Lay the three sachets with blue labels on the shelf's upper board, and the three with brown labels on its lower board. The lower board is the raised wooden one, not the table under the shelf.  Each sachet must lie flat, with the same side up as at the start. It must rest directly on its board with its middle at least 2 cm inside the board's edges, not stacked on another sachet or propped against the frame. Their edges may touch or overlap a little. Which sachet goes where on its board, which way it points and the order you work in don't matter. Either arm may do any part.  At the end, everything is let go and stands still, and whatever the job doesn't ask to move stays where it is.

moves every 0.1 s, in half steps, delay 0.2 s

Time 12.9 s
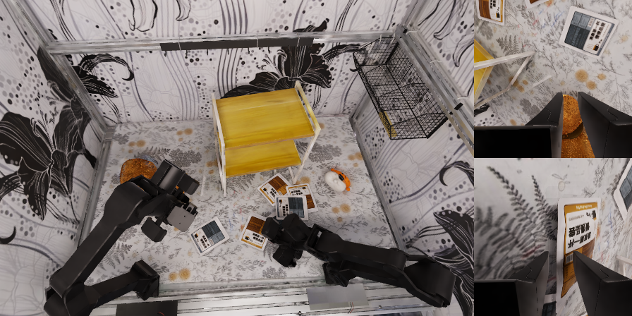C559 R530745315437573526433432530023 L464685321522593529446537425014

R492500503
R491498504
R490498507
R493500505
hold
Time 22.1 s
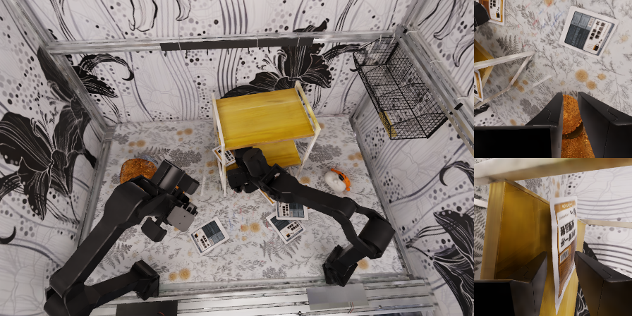C559 R504703372451549572479413545025 L464685321522593529446537425014

R506498491
R506498491
R506498491
R507498493
R505500494
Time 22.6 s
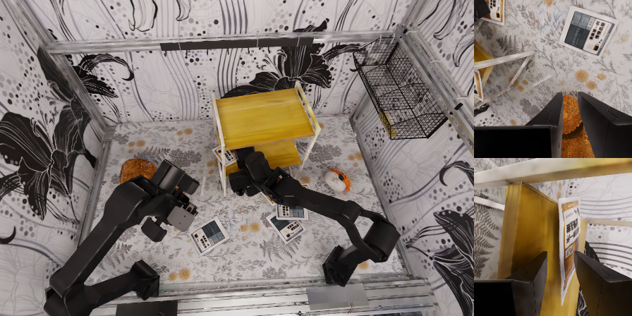C559 R506703370451549572479413545025 L464685321522593529446537425014

R502500496
R508492490
R513486484
R508488487
R502494496
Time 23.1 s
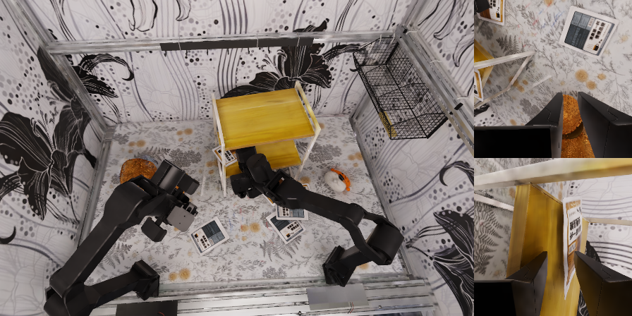C559 R508702367451550572478414545025 L464685321522593529446537425014

R501496502
hold
R501496502
R500496500
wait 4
L502506503497500499500
L510528515489504502500
L520558530480508506500
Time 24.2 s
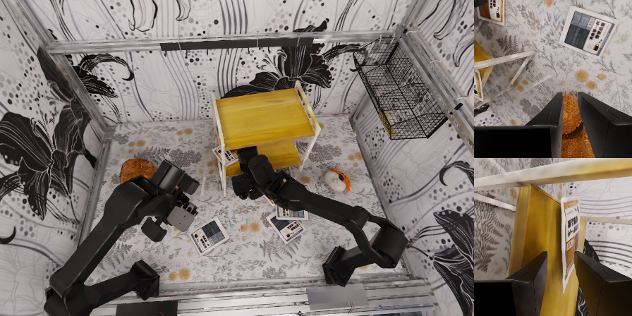C559 R508702366451549572479413545025 L464685321522593529446537425014

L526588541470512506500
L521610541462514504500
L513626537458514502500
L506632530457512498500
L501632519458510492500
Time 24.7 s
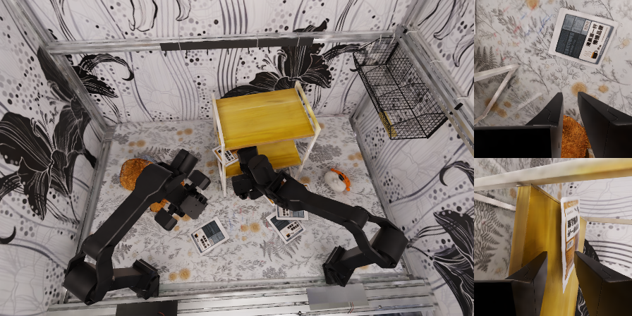C559 R508702366451549572479413545025 L468709330520598501437513423014

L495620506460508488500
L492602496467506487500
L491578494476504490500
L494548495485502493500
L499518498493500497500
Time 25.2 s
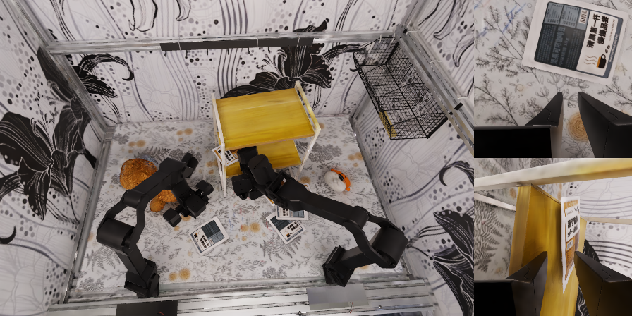C559 R508702366451549572479413545025 L467737331527591469433495426014

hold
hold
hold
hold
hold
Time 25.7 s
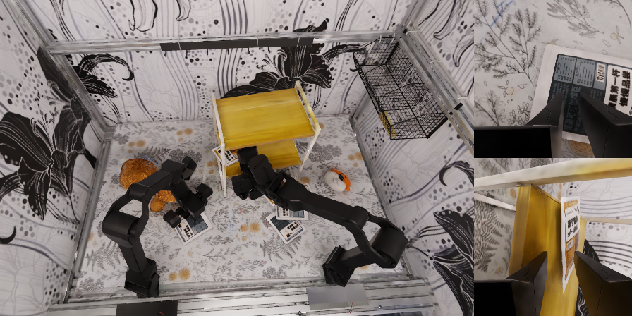C559 R508702366451549572479413545025 L467740331528590467433494426014

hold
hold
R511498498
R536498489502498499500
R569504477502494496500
